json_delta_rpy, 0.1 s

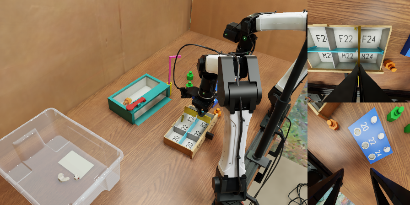R 223 -282 138, 5 8 -100, 84 -55 0, 59. L 239 -23 83, 3 2 -100, 7 -100 -2, 3. Camera -44 666 779, 46 -60 -66, -79 -61 0

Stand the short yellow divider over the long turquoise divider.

{"right": {"grip": 0.65}, "left": {"position": {"x": -0.2, "y": 0.2, "z": -2.6}, "grip": 0.00}}
